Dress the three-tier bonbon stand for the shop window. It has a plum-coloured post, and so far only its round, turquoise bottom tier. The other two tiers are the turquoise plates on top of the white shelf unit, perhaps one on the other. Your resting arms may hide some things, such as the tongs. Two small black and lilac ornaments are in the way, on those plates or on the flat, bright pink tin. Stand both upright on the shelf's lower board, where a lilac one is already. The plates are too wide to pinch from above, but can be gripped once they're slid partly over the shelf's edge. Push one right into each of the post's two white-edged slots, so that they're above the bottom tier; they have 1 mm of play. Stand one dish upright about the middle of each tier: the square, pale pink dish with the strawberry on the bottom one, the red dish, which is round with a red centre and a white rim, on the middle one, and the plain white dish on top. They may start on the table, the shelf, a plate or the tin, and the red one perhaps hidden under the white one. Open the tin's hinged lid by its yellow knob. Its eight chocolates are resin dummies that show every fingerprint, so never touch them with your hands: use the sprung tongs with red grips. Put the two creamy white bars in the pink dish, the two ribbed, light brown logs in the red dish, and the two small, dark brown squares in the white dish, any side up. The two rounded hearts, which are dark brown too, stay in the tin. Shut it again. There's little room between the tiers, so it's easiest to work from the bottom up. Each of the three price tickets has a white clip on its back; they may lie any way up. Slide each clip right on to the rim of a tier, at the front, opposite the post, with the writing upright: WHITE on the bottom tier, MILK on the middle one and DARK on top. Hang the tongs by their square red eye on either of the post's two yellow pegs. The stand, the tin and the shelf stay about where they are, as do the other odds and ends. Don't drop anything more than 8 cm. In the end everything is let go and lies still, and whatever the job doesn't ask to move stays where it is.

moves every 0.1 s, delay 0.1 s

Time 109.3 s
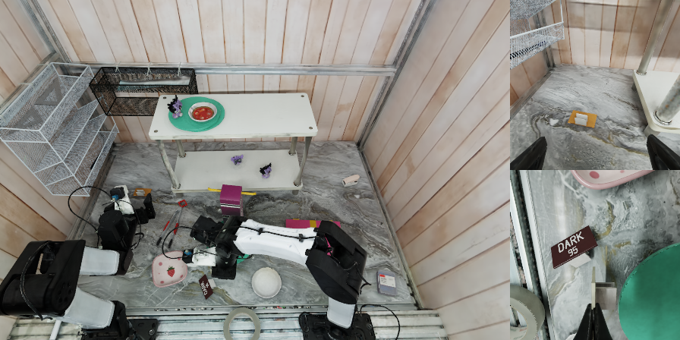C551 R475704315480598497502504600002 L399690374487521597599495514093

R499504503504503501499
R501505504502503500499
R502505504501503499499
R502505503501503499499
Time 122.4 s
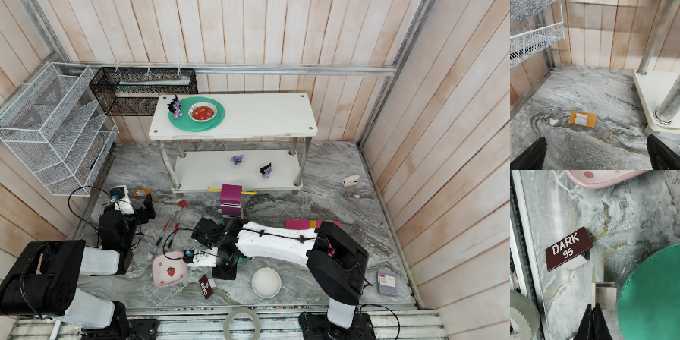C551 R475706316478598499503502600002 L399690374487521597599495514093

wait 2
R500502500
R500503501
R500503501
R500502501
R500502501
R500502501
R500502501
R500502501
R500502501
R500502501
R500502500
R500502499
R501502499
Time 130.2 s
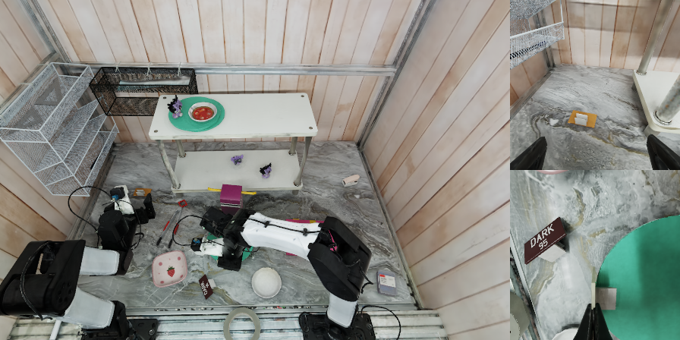C551 R479706323479598499512504599005 L399691374487521597599495515093

R501491499500500500512 L500489498495499497460
R504486491498499498500 L501482500496498496460
R502479491498498499500 L504484500494496489460
R501476492 L507492498489493483468
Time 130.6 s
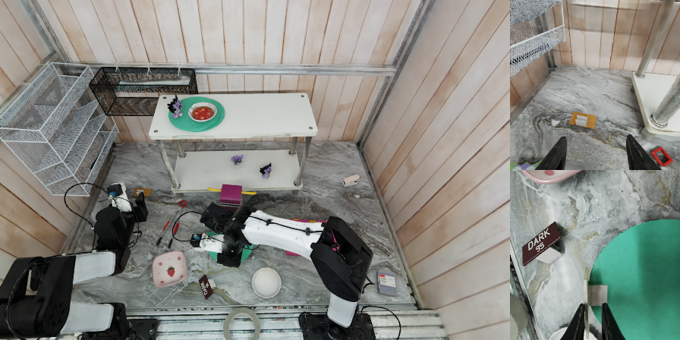C551 R478701325476597502513501599017 L400684374487522597599492515046

R504486491497499498500 L512493497487492479477
R508499488496498496500 L514488497487491477493
R511508486495498494500 L516481498490491477500
R510510486495498494500 L517478498491491478500
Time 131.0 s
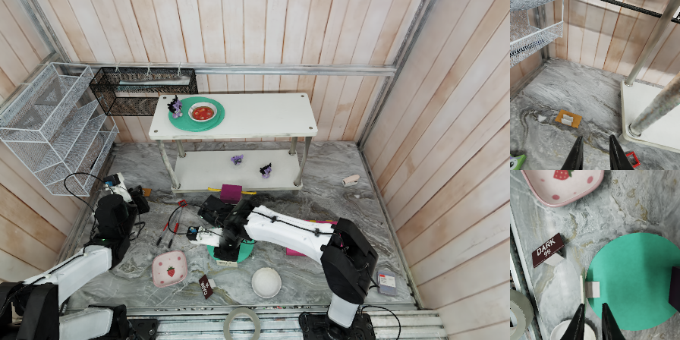C551 R477695326473596504514500599017 L406676375488531594594474521023

R509510487495498495500 L512485497492492483500
R508509487495498495500 L513483498493492484500
R507509488496498496500 L514480498494492484500
R505508490496499497500 L515477499495493485500
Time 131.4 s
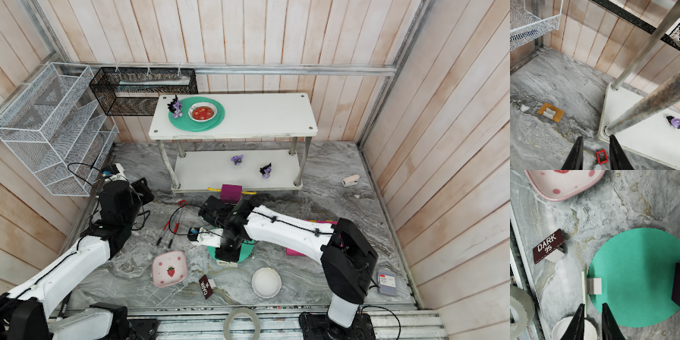C551 R478696325476597502513501599017 L412669376489538592587459527023

R504507492497499498500 L516472500496493485500
R502505495 L517472500496493484500
R500503497 L516477500495494486500
R499502498 L517478501495494485500
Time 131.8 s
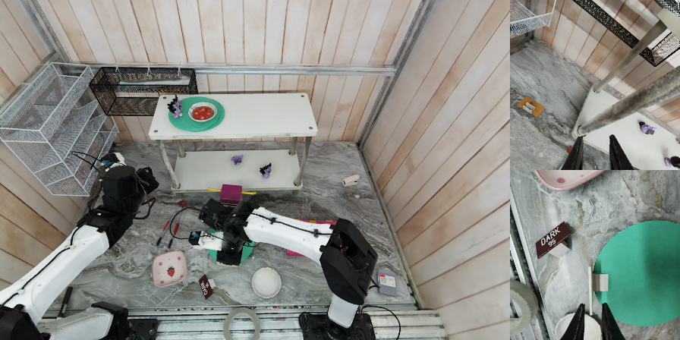C551 R479697323478597500512503599017 L419656378493538592579446529023

L518479501494494485500
L517482501494494486500
L519478501494494485500
L519478501494494485500
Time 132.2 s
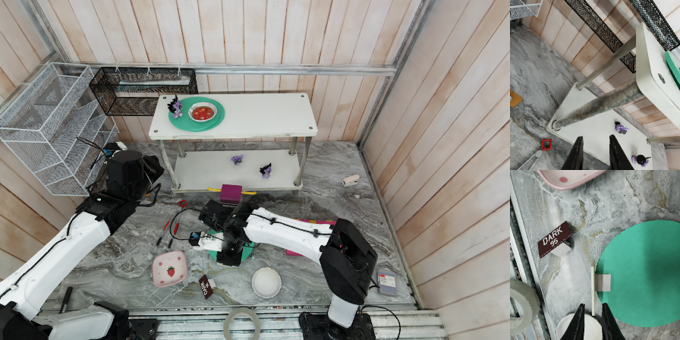C551 R479697323478597499512503599017 L426647379496541591569435532023

L517481501494494487500
L518480501494494486500
L519480502493494485500
L517483502494495487500
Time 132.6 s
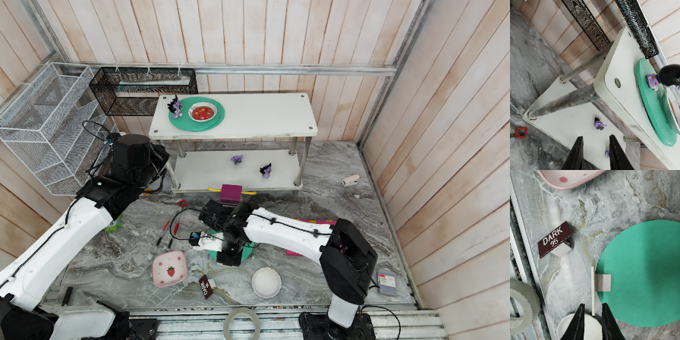C551 R479697323478597499512503599017 L434637381500543590557426535023

L519483503494495486500
L521483503494494484500
L518486503494495487500
L520486505495495485500
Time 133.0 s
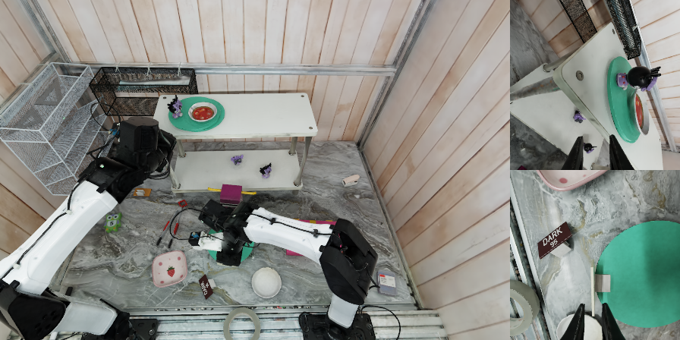C551 R479697323477597500512503599017 L442628384505544590544418538023

L520486507494494484500
L518490507495495487500
L520492510495496486500
L518497510494496486500
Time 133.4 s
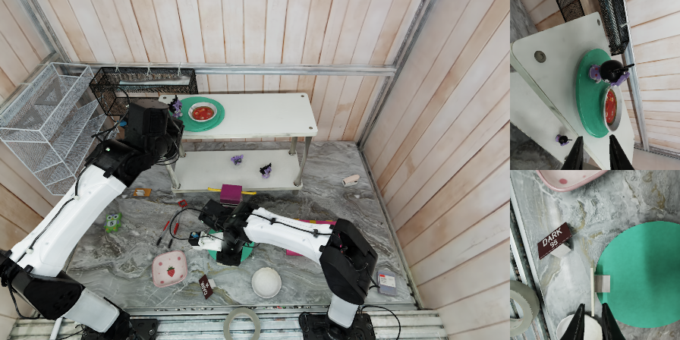C551 R479697323477597500512503599017 L449622387508545589530414540023

L518496511495497486500
L518500511495498488500
L515503510495499490500
L514504510496499492500
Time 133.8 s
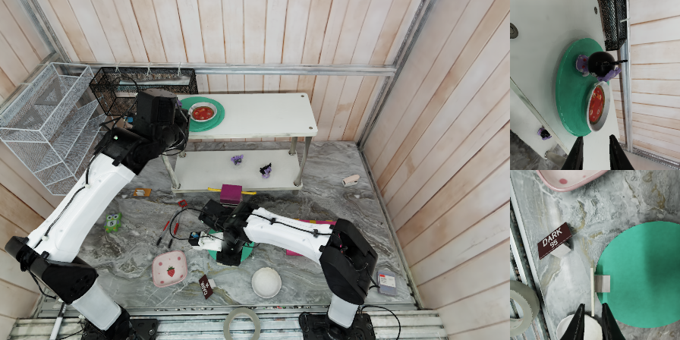C551 R479697323477597500512503599017 L454619392511544589517411542023

L512505508496499494500
L510505506497500495500
L508504504497500496500
L507505504497500497500
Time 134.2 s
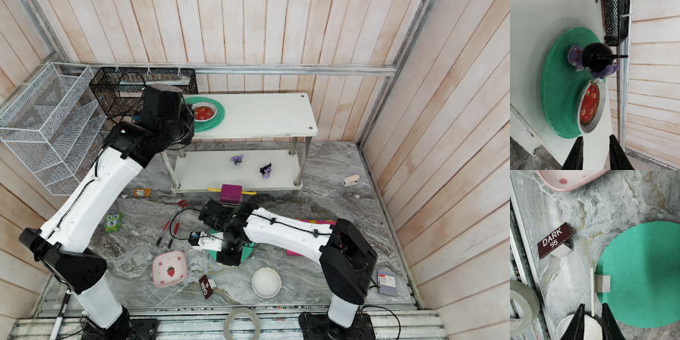C551 R479697323477597500512503599017 L456620395513545588511411544023

L507504505498500498500
L507506507
L507507506497500499500
L506506504
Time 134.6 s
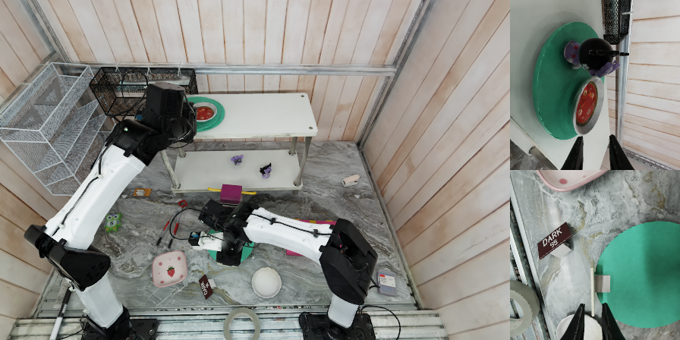C551 R479697323477597500512503599017 L457620397513544589509410544023

L504506502
L503505500
L503505499
L503505499
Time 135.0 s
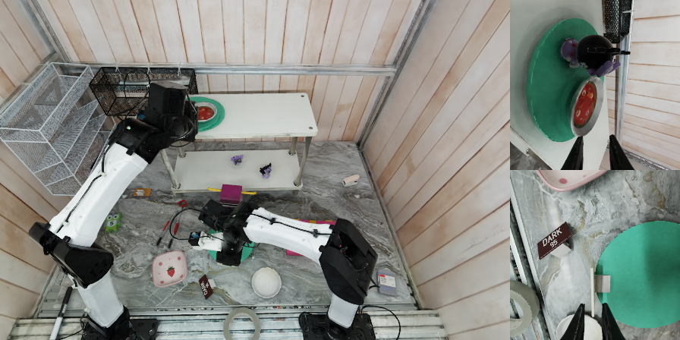C551 R479697323477597500512503599017 L458620398513545589508410544023

L503506500
L503505500
L502504500
L501503499
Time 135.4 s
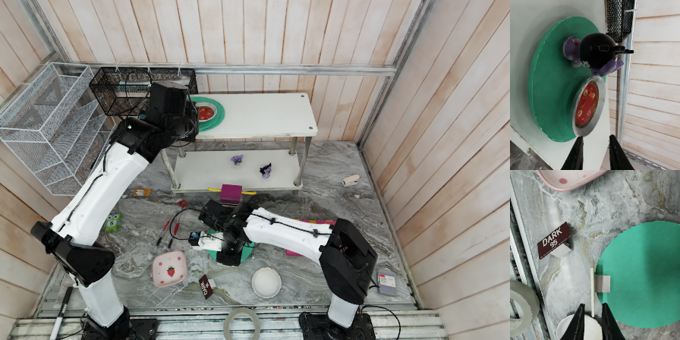C551 R479697323477597500512503599017 L458621398513546588509411546023

hold
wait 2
L501503501501500499500
L501507502502500499500
L502512502
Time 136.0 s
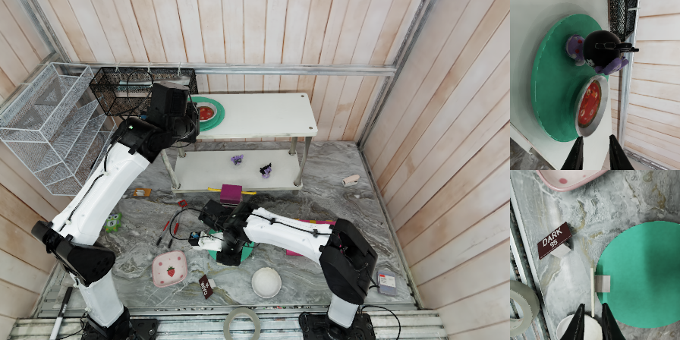C551 R479697323477597500512503599017 L459624398513548587509412547023

L501509501503500499500
L499498499505500498500
L497500499503500499500
L497500499
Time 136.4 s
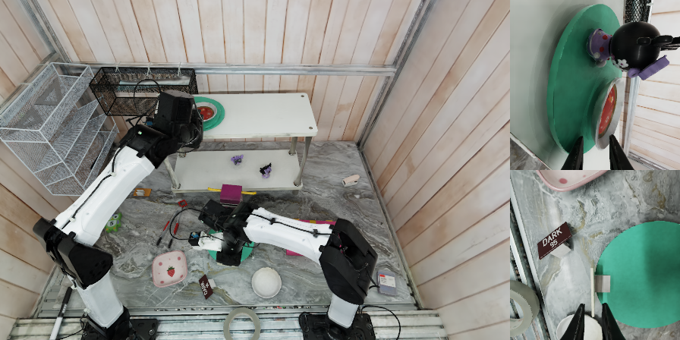C551 R479697323477597500512503599017 L460628399513547587509412546023

L497500499
L497500498
L497500497
L496500497
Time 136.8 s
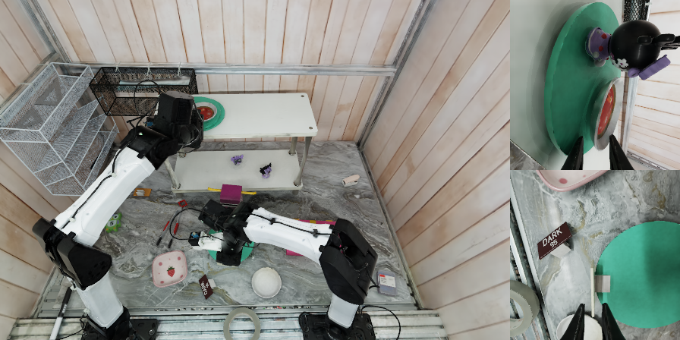C551 R479697323477597500512503599017 L460628400514546587508411546023

L497500500
L497501502
L498501505
L499501507
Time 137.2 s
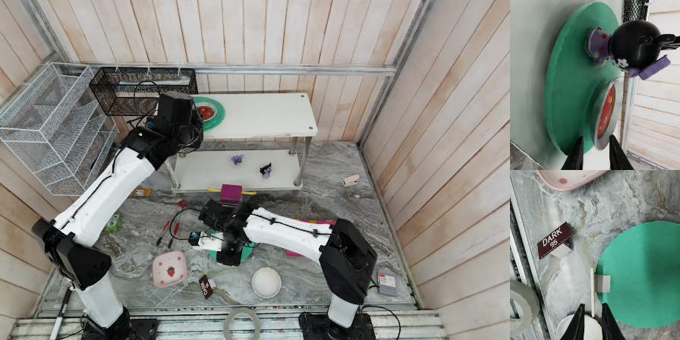C551 R479697323477597500512503599017 L460628400514546588508411545023

L501500509
L501500512
L500500511
L498501508
L497501506
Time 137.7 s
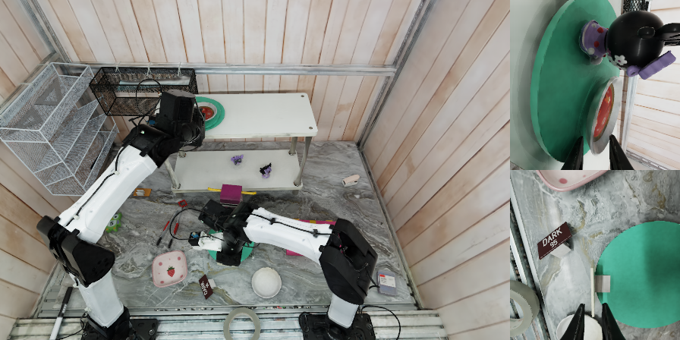C551 R479697323477597500512503599017 L461628401515546587508411545023

L497500505
L497501505500500501477
L497500505500500501477
L498500505500500501491
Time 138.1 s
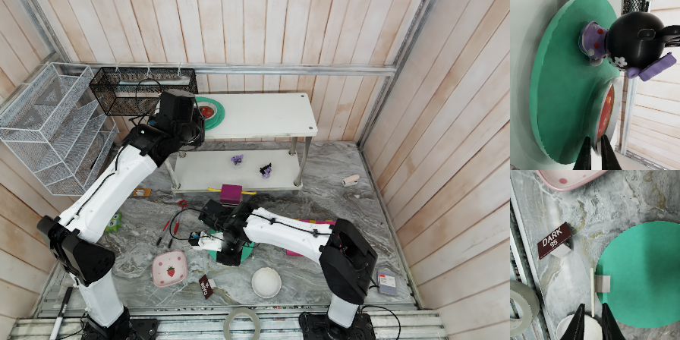C551 R479697323477597500512503599017 L460629402515547587508412546003

L500499503
L501497501
L500497500
L500497500
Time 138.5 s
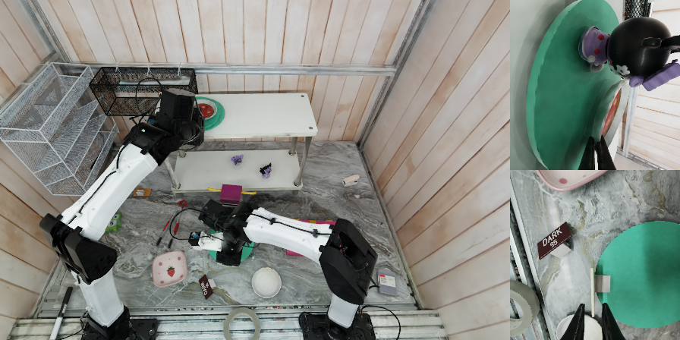C551 R479697323477597500512503599017 L460629403514547587509412546002

L500498500
L500498500
L500498500
L500498500
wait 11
L499493494500500500498
L497488488499499501498
L496483480
L495481474499500501498
L494485468498501500498
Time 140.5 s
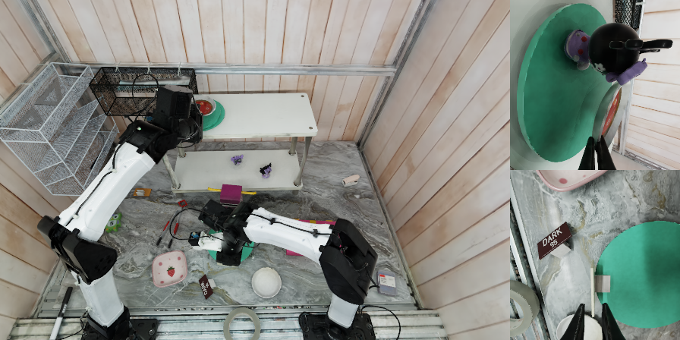C551 R479697323477597500512503599017 L460625401515546587509411545002

L494484463498503499498
L493487460497505498498
L494494459495507498498
L496503456493511498498
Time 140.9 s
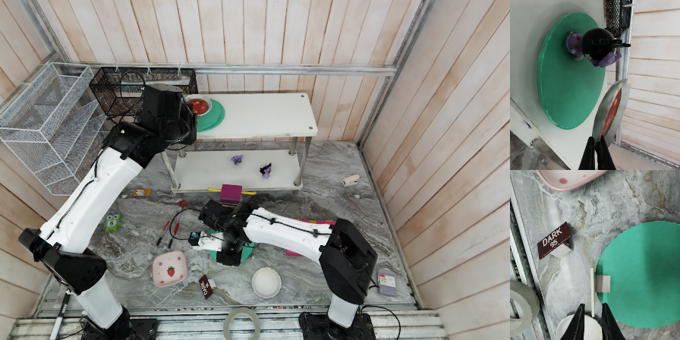C551 R479697323477597500512503599017 L458617391519544588508410544002

L497508453492513498498
L493511450493514499498
L490509448494515499498
L488509454495513499498
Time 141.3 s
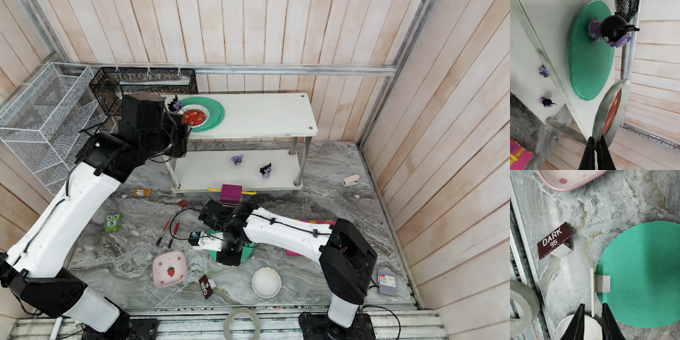C551 R479697323477597500512503599017 L456618377531548582511412547002

L484513459496513500498
L483521461497513501498
L485525467496511501498
L484526471498511501498
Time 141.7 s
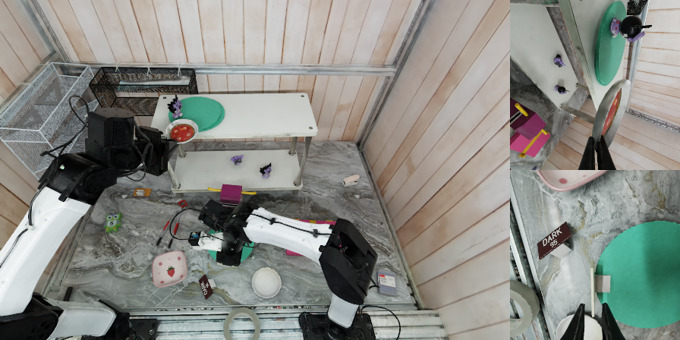C551 R479697323477597500512503599017 L448622366539550578515413548002

L484526475500511500498
L483529478500510501498
L484529480501509501498
L485528482502509501498
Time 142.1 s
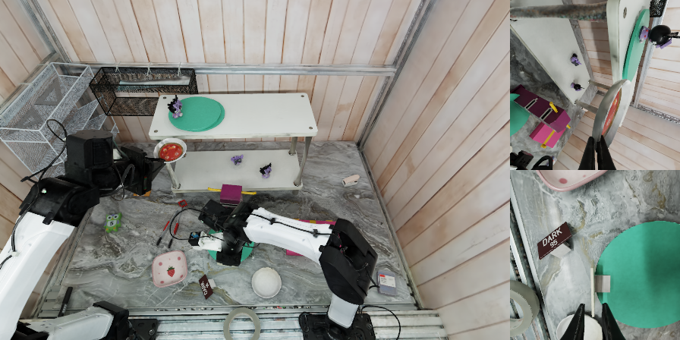C551 R479697323477597500512503599017 L440630359543551575518414548002

L485530484502509501498
L484532485502509501498
L485533486502509501498
L486534487502508501498
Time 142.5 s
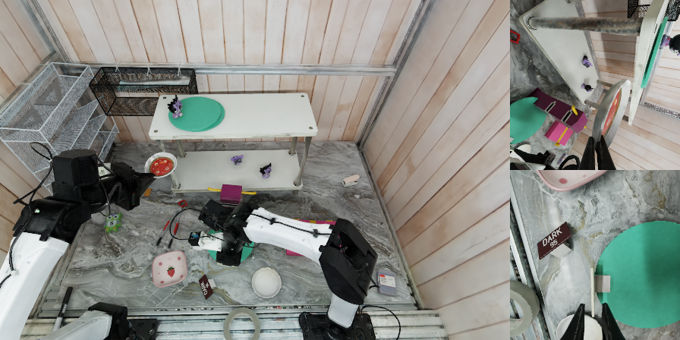C551 R479697323477597500512503599017 L432641355545551573520414548002

L486534487503508501498
L486535488503508501498
L486535488504508501498
L486535489504508501498
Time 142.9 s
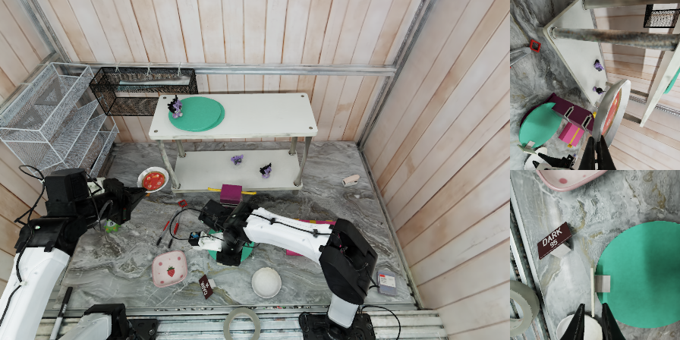C551 R479697323477597500512503599017 L424652352546552572522415547002

L487535489504508502498
L487535489504507502498
L487535489504507502498
L486536490504507502498
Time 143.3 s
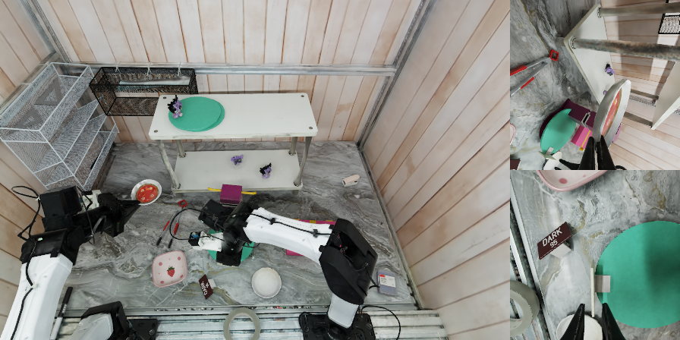C551 R479697323477597500512503599017 L417664349546552573524414546002

L486536490504507502498
L487538491504506502498
L487540491504506502498
L487540491504506502498
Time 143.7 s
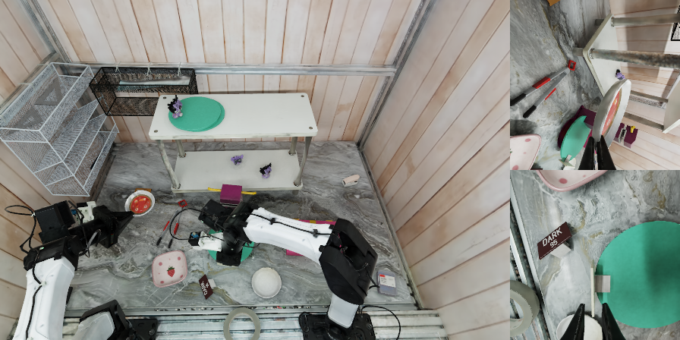C551 R479697323477597500512503599017 L409676347544551573526414544002

L486539492504506502498
L487539492504505502498
L487539492505505502498
L495527493504505501498
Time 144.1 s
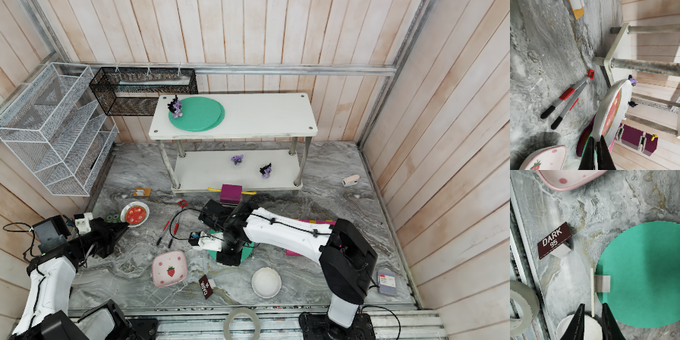C551 R479697323477597500512503599017 L401689345543552574528415544002

L496526492503504500498
L498526492502504499498
L497531490499502496498
L499530489498502495498
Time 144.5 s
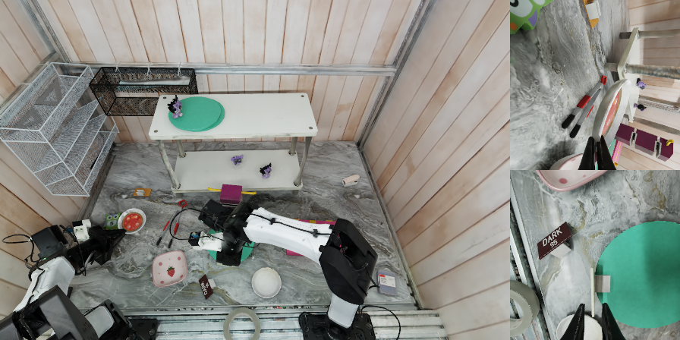C551 R479697323477597500512503599017 L397698344542552574529415544002

L503521491500502496498
L506517491499502495498
L509514491498501494498
L509514490497501492498
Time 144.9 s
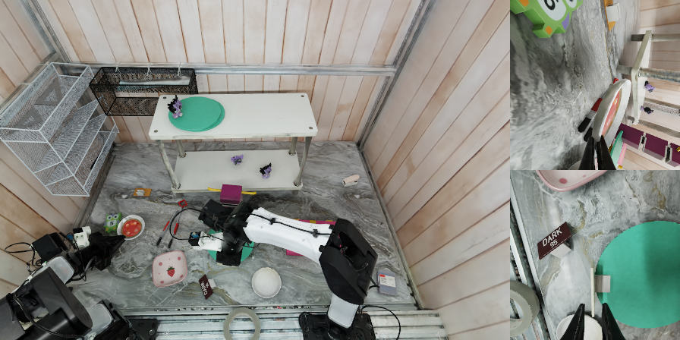C551 R479697323477597500512503599017 L395703342541553574529415545002

L510514489496500491498
L510514489496500491498
L512513489496500491498
L512513490496501491498
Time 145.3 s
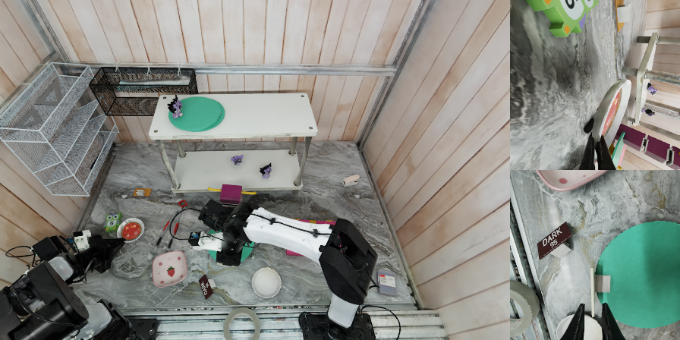C551 R479697323477597500512503599017 L394706341541554573525416548002

L512512490496501491498
L512509491497501492498
L512505492498501493498
L512504492499501493498
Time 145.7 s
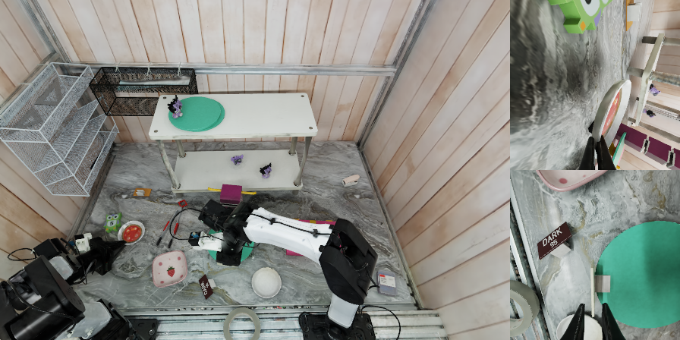C551 R479697323477597500512503599017 L394708341542555572524417550002

L513504492499501493498
L513504492498501493498
L514504492498502493498
L511502494498501494498
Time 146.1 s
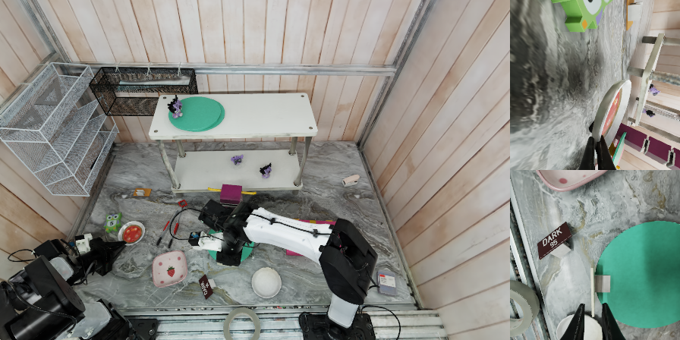C551 R479697323477597500512503599017 L395709340543554572522416550002

L509501495499501495498
L506501497499501497498
L504501498
hold
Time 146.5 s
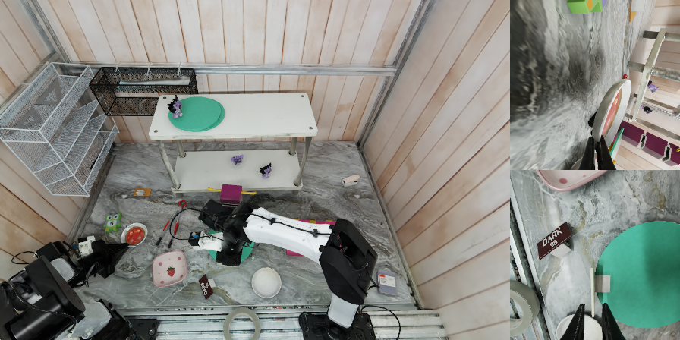C551 R479697323477597500512503599017 L397709339546553571519416551002

hold
hold
L498507501
L497512502501500502498
L496512503
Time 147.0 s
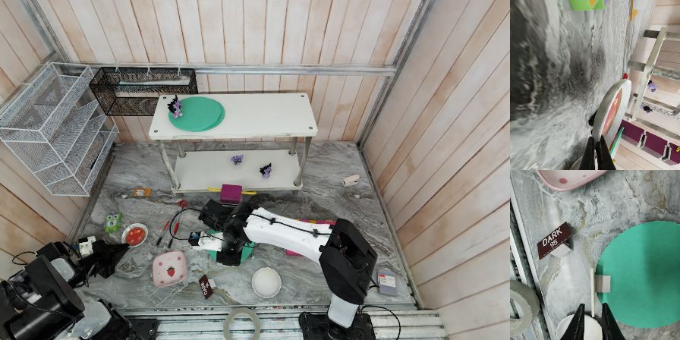C551 R479697323477597500512503599017 L397711338546554571518416552002

L496510504503500503498
L494508505503500504498
L495509504502500503498
L496508503502500503498
